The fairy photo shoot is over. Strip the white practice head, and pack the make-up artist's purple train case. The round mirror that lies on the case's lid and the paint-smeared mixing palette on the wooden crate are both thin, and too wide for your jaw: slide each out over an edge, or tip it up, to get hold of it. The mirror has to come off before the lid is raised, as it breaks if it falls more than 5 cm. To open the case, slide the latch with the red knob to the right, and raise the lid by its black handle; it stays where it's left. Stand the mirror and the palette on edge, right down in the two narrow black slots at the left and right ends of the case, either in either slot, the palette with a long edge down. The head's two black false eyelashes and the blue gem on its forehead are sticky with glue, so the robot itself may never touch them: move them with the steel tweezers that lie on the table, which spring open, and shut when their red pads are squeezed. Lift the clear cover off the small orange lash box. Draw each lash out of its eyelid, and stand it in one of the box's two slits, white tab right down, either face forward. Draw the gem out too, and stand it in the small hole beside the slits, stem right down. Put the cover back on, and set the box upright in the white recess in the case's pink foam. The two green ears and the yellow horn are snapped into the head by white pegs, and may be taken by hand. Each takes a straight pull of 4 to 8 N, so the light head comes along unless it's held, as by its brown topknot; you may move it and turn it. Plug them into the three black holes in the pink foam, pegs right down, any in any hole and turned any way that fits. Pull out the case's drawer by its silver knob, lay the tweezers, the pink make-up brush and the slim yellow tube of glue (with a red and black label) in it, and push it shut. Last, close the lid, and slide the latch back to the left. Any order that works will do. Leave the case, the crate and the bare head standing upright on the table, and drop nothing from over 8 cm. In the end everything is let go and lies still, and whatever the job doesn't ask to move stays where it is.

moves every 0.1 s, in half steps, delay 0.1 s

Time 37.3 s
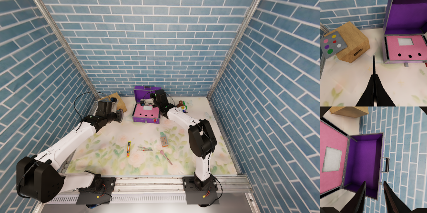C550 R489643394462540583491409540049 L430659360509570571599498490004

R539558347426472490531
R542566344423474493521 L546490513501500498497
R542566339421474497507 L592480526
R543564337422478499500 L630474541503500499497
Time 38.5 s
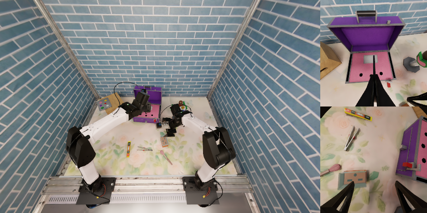C550 R510683343447585499479489597090 L480653376515565575599494485004

R503530426471492512500 L611526538504490505497
R494510453485492509500 L584534528503492507497
R492498468490492508500 L559540519500492507497
R493488474494492506500 L523550508499492509497
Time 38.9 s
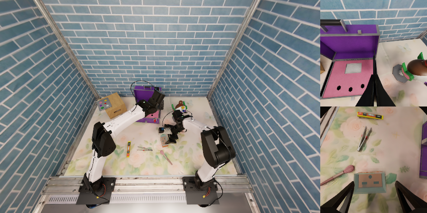C550 R511690335444582487480501598090 L500655383517561577599493485004

R496488473493492503500 L508554505499492509497
R498488470492492502500 L498546503499494509497
R498488470492492502500 L498538503500494507497
R499488473492494502500 L498530503500494507497
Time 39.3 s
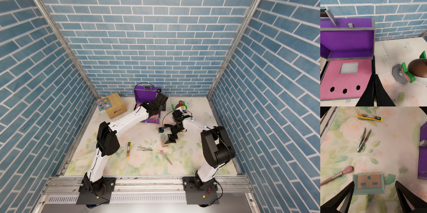C550 R511689335443581488479500598090 L502659383515562577599494486004

R501490477493496500500 L498526503501496506497
R501490484 L498528503500496507497
R501492491 L498528503498496506497
R499492494 L498520503498496506497
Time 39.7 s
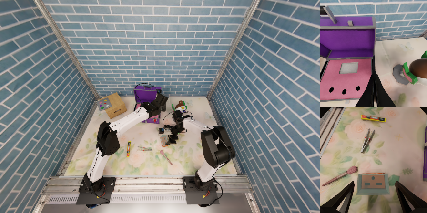C550 R511689333443580484478504597090 L502660384514561578599494487004

R497492501 L499514502
R499492502 L500506500
R498496503 L501494498
L501490498
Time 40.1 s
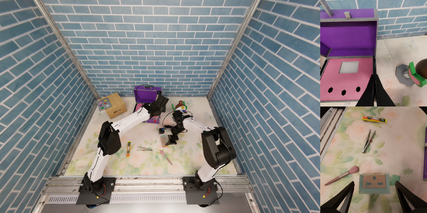C550 R511688332443580484478504597090 L501664384511562577599497488004

L501492498
L500498496
L499500497
hold
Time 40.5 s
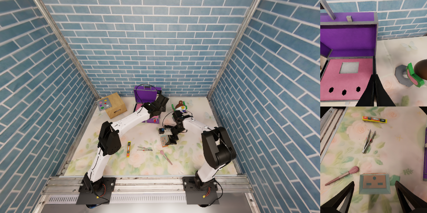C550 R511688332443580484477504597090 L502662384511562578599496488004

hold
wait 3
R497506501
R496512500
R497520498
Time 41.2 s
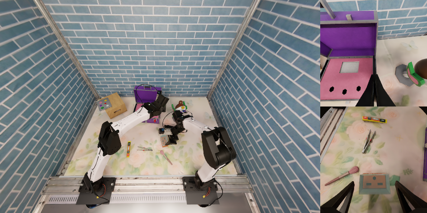C550 R510688332443580484477503597090 L501663384511562577599497488004

R499530497
R502540494
R503548492
R503542492494502498500
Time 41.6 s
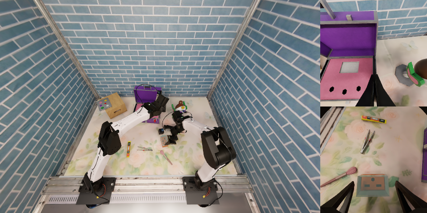C550 R510690333442580486477501597090 L501663384511562577599497488004

R504534491494500498500
R504524493494500498500
R504522491494500498500
R504522491492502497500
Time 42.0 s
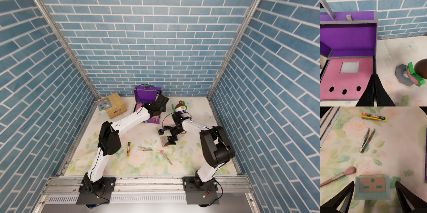C550 R510692333442580486477500597090 L501663384511562577599497488004

R504520491491502499500
R504518491494500498481
R504512493496500500481
R502504497497502501489
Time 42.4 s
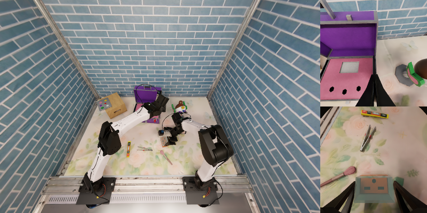C550 R510694332443580484477503597077 L501663384511562577599497488004

hold
hold
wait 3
L501512498499500502497
L501524498498500503497
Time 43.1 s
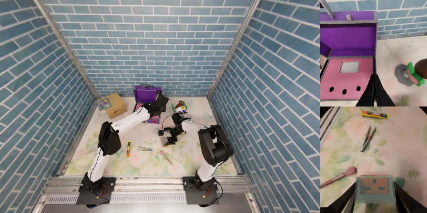C550 R510694332442580484477503597073 L501663384511562577599497488004

L503542499496500507497
R501502498501500498495 L502560501492500509497
R503502499501500498505 L504582500495500508497
L503592499496500507497
L501590498
L503564499
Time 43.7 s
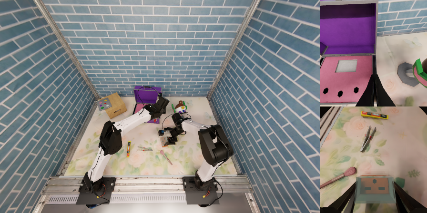C550 R510694332441579484477503597073 L502670384510564576599498488004

L501552503502500501497
L501548503
L500552500
L500542500
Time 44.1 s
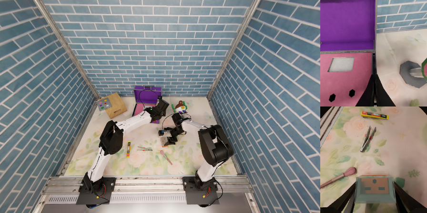C550 R510694332441579484477503597073 L502677383510564576599498488004

L502540501503500499497
L500546500
L498546499
L500538500
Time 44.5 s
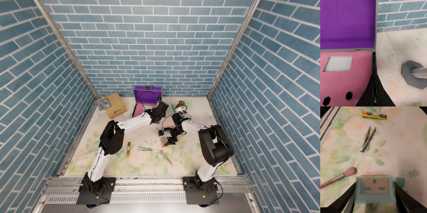C550 R510694332441579484477503597073 L502679384511563577599497488004

L501534498
L501532498
L499532497
L501530498
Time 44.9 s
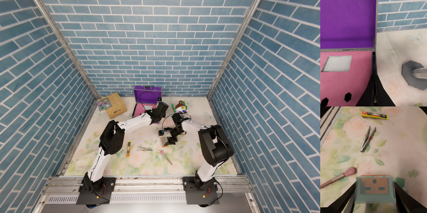C550 R510694332441579484477503597073 L502680384511563577599497488004

L499530497
L499526497
L499522497
L499512497
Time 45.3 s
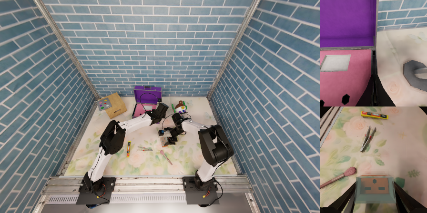C550 R510694332441579484477503597073 L502683384511563577599497488004

L499504497
hold
hold
L499502497499500502514
L499502497499500502510
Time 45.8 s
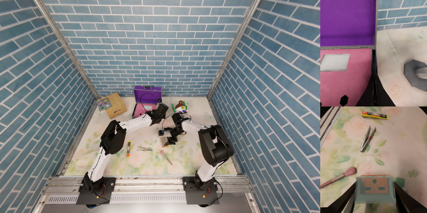C550 R510694332441579484477503597073 L502683384511563577599497488005

L499502497499500502507
hold
hold
hold
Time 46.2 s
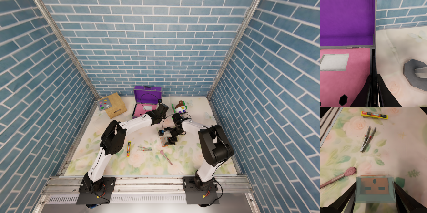C550 R510694332441579484477503597073 L502683384511563577599497488013

hold
hold
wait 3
L498472489
L495442478
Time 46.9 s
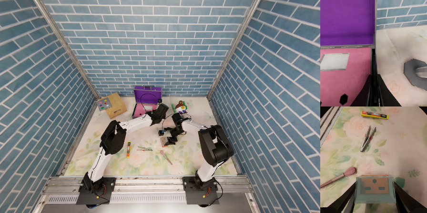C550 R510694332442580484477503597073 L502684383511563577599498488013

R500488500 L486414467500496496500
R500478500 L476384460505494489500
R500458500 L443368463509484475500
R496440502 L412372467511476464500
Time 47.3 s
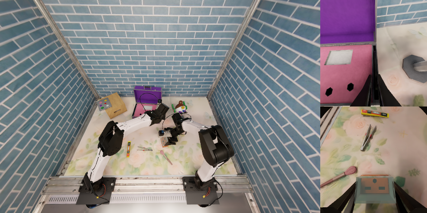C550 R511694331443581484477503597073 L500679378510566575599499488013

R496436509498502506500 L386402469510468454500
R494434517501506513500 L374426481511464445500
R504448534503516514500 L366442487515460436528
R521458549505526515500 L369444489520460429528
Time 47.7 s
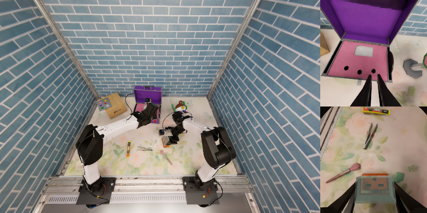C550 R514690331448584483479506598073 L479669370508563577598481506025

R544474576505542515500 L375440491526460424516
R561486594506554516500 L377436494532460421500
R562504600508556517500 L378440497536462419500
R557520596509554515500 L377446502538464420500
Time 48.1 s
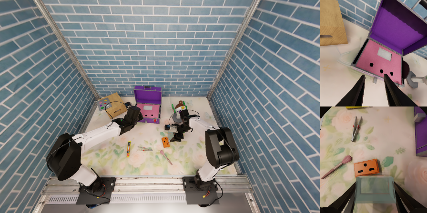C550 R525691339446584495500507600073 L459669367506556582587457523040

R529526573508536517500 L378452504541466422500
R506528556508522517500 L379456510544468424500
R488520540508510517500 L380462513548472426500
R483514534511506516500 L379464517551474428500
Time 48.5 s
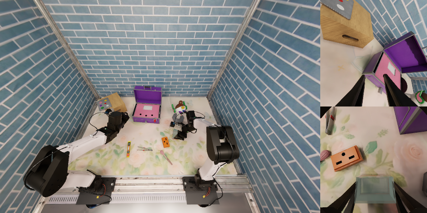C550 R534698346446584505519506598073 L433672365501543590558426535040

R483506527509504515500 L383466522556478432500
R484504521505504515500 L384466528560482436500
R486504515501502513500 L389476535562486445500
R486504515502502511500 L391478536560490451500
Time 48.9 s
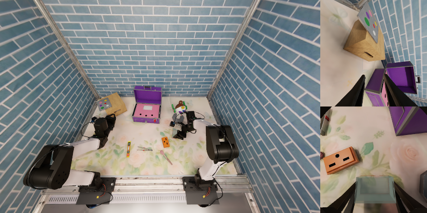C550 R534699348445583509520503598073 L410679368492530595528409530040

R487504513501502510500 L398468539563494458500
R487504513501502510500 L403454540563496465500
R491504511501500510514 L422444540561500473500
R493502507501500506513 L434434543558502480500
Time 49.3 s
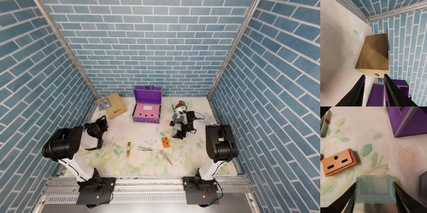C550 R533699349443581509521503598075 L393687372487519597507402520041

R495496504500500504509 L465426547548504488500
R494482506 L486432543537506495500
R496480507505500503500 L502440530527506499500
R496480507505500503500 L504452517521506501500
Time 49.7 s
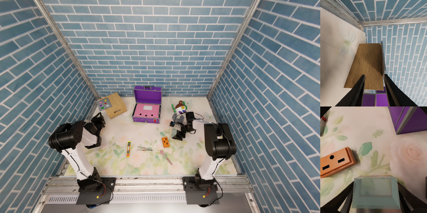C550 R533702349442581508521506598085 L386682379485503599500400503041

R496482507505498503500 L506468506513506501500
R496482507505498503500 L505470503512506500500
R495484504 L507470504512506500500
R497486505 L507470504511506502500
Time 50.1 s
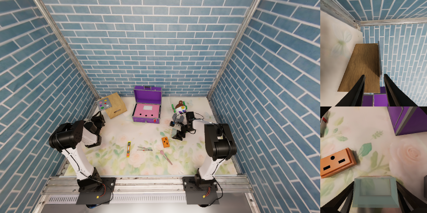C550 R533701349442581509521505598085 L386681380486502599500400502041

R498490503 L505472503511504502500
R499496502 L502478504508502503500
L499482502506500502500
R500502496 L499488502
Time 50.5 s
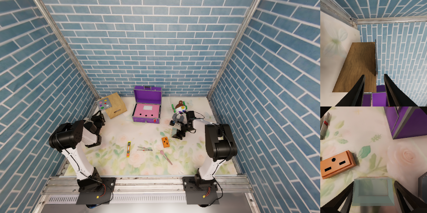C550 R532699350441580510521503598085 L387679380488498599500400498041

L500494500
L500496500
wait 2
R498472499 L497500512
R497444498 L494502524
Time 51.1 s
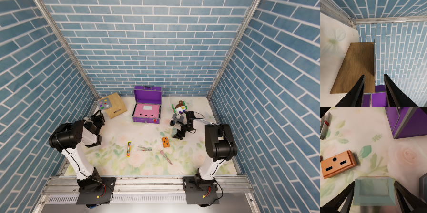C550 R532699349441580509521504598085 L387678380488497599500400497041

R484426492 L493502529
R472424484500498500500 L494516527
R451448466 L494534520489498498500
R435470453492498497500 L494538520488498497500
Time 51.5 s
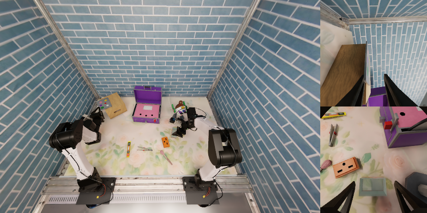C550 R530687350440579512519499598085 L385674384488492599502400492041

R433484452492500495500 L497534519489500498500
R435498453492502495460 L498534518488500497500
R437510457494506494460 L499534516488500497500
R433516459497506493474 L499534516489498498500
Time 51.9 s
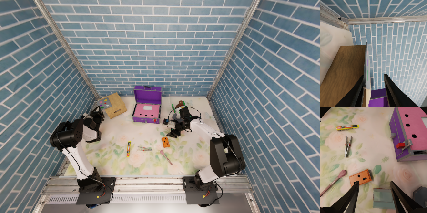C550 R517681342439579507513501599057 L385674387488492599502400492041

R454514475499508494495 L500534512491498496500
R453510484502510497500 L501534510491498496500
R448514485504510498500 L501534506491500496500
R435518475504508498500 L501534503489500498500
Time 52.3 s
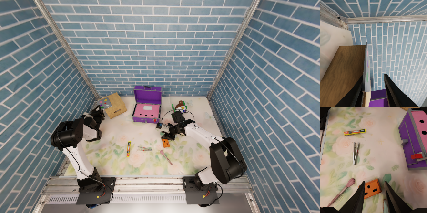C550 R506682334439579505512503599042 L385674389489492599501400492041

R447514482504508500500 L501534503489498498500
R448514488506510502500 L499534502489498498500
R443514489507512504500 L501532503491498499500
R429516480506510506500 L499522502494500498500
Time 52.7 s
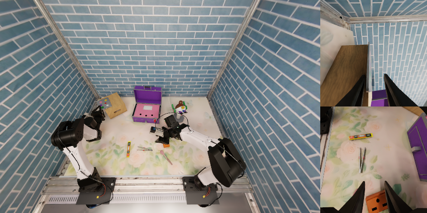C550 R497683329438579503510504599042 L385676389489494599501400495041

R444514487507508504500 L499510502
R445518493506510506500
R441524493503512507500
R433534483500510507500
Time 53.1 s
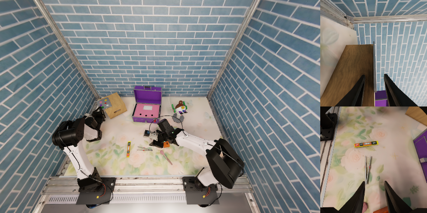C550 R487683323435576503508503600042 L385678389489497599500400497041

R443534485501510506500
R454536497501510506500 L498498499500500500465
R462534504504512505500 L498498499500500500465
R465538503504510505500 L498498499500500500482
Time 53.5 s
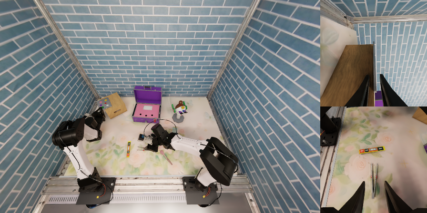C550 R479687318432574501507505600042 L385678389489497599500400497014

R472536503502510504500
R480534509503510502500
R489532514506510502500
R492534512504510500500
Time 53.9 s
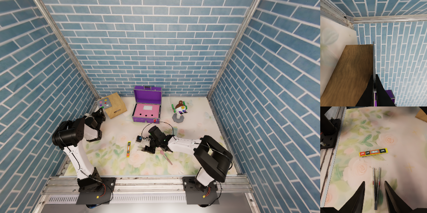C550 R475690317431572501507505600042 L385678389489497599500400497004

R496538509504508500500
R496538509504508500500
R496538509506508499500
R496530509506508499500
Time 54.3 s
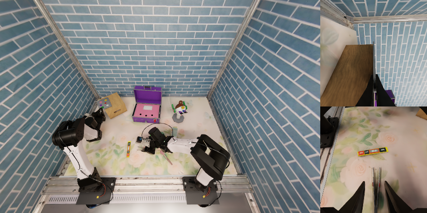C550 R475693317431572502508505600042 L385678389489497599500400497004

R495522511506506499500
R498520511503506499500
R499520509504506498500 L501498498500500500496
R499520509504506498500
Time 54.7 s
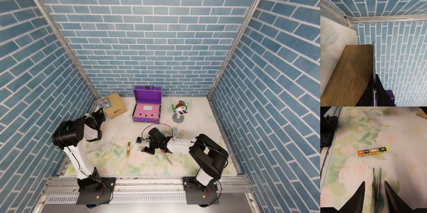C550 R474694317431572502508505600042 L385678389489497599500400497004

R499518509503506499500
R500516507503506499500
R501512506
R500504504
